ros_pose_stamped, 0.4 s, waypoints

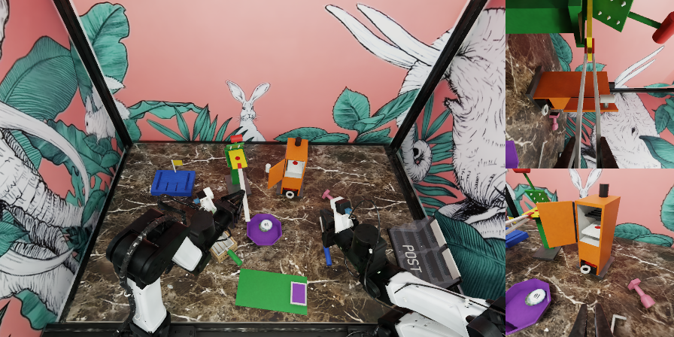R 303 -159 163, 90 36 -23, 37 -93 0, 8. L 368 87 158, 83 -56 1, -1 1 100, 21. Camera -129 65 887, 64 -1 -77, 0 -100 2
right_pose: {position: {x: 0.3035, y: -0.1587, z: 0.1627}, orientation: {x: -0.771, y: -0.148, z: -0.608, w: 0.118}}
right_gripper: {position: 0.0084}
left_pose: {position: {x: 0.3675, y: 0.0873, z: 0.1579}, orientation: {x: 0.622, y: 0.327, z: 0.333, w: 0.629}}
left_gripper: {position: 0.0215}

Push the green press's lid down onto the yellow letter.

right_pose: {position: {x: 0.3377, y: -0.1165, z: 0.1855}, orientation: {x: -0.781, y: -0.145, z: -0.597, w: 0.112}}
left_pose: {position: {x: 0.3668, y: 0.0878, z: 0.1510}, orientation: {x: 0.625, y: 0.330, z: 0.334, w: 0.624}}
left_gripper: {position: 0.0086}
